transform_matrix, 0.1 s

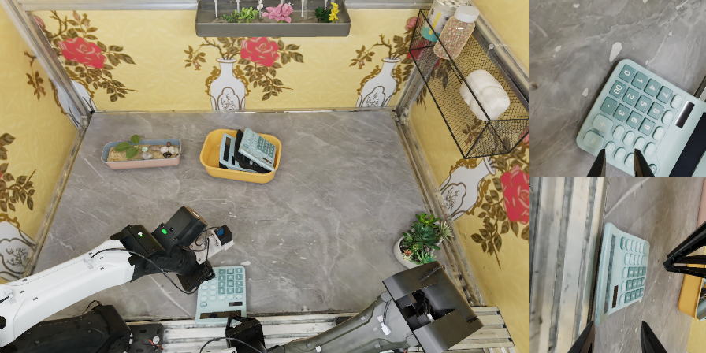R 8 33 95, 62 37 -69, 70 13 70, 37. L 135 101 78, 6 -40 -92, -84 -51 17, 23. Camera -108 -15 829, 57 -4 -82, -4 -100 2
right matrix: -0.348 0.701 0.622 0.008 0.920 0.126 0.372 0.033 0.183 0.701 -0.689 0.095; gripper: 0.037
left matrix: 0.535 -0.843 0.058 0.135 -0.763 -0.511 -0.395 0.101 0.363 0.167 -0.917 0.078; gripper: 0.023

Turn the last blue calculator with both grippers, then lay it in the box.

right matrix: -0.350 0.690 0.633 0.012 0.920 0.128 0.369 0.035 0.174 0.712 -0.680 0.089; gripper: 0.038
left matrix: 0.536 -0.843 0.054 0.134 -0.764 -0.511 -0.395 0.101 0.361 0.171 -0.917 0.069; gripper: 0.022
